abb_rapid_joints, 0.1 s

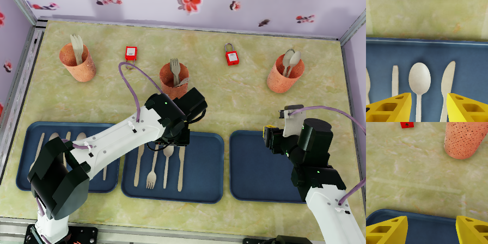R joints 1 69 35 -9 -8 -7, 337 -288 116, 72 12 -68, 16 -99 0, 46. L joints -47 118 96 -63 -3 -47, 296 15 77, 9 -1 -100, 3 -100 2, 33. Camera 57 -23 879, 34 1 -94, 7 -100 1
T_ROB_R: MoveAbsJ [0.6,69.4,34.9,-8.6,-7.7,-7.2], vmax, fine, tool0;
T_ROB_R: g_MoveTo 46.4;
T_ROB_L: MoveAbsJ [-46.9,118.4,95.9,-63.0,-3.3,-46.9], vmax, fine, tool0;
T_ROB_L: g_MoveTo 33.1;

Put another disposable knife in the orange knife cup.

T_ROB_R: g_MoveTo 47.3;
T_ROB_L: MoveAbsJ [-48.9,121.1,99.9,-68.6,0.2,-47.6], vmax, fine, tool0;
T_ROB_L: g_MoveTo 32.1;
